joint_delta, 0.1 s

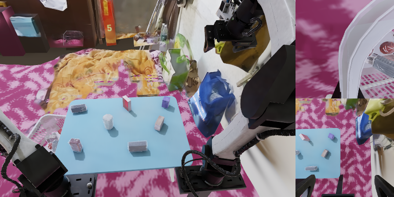R joints -13 77 98 -83 -5 -10, 276 -281 411, 47 -2 -88, -3 -100 0, 94. L joints 49 155 65 4 9 -31, 242 472 -145, 17 -4 -98, 97 -18 17, 15. Camera -219 15 670, 72 -10 -68, -10 -99 4

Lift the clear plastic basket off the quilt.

L502419467446504502485
